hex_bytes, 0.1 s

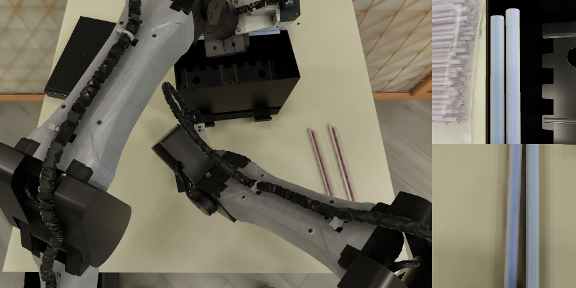R -14 619 202, -11 88 46, 98 2 21, 33. L 58 427 386, 41 78 47, 12 47 -88, 12. Camera 641, 4 93 37, 100 -4 0

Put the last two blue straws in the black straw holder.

800800800800800800A2F8008008007FC7F8800E41
